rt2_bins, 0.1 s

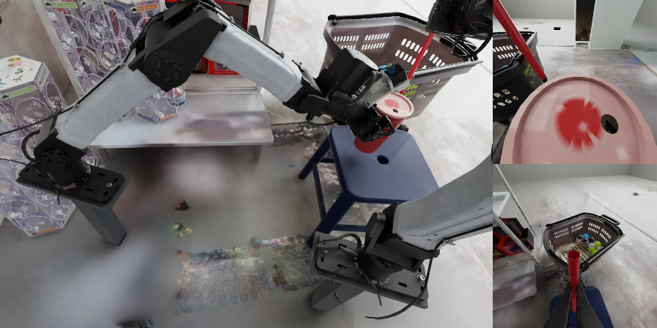R 426 -336 479, 89 3 -46, 3 -100 0, 9. L 318 -301 289, 42 -82 -40, -89 -46 0, 76. Camera -229 -88 690, 61 10 -78, 27 -96 9

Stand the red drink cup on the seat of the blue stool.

0 128 128 128 128 128 128 255 128 128 127 128 128 128 79
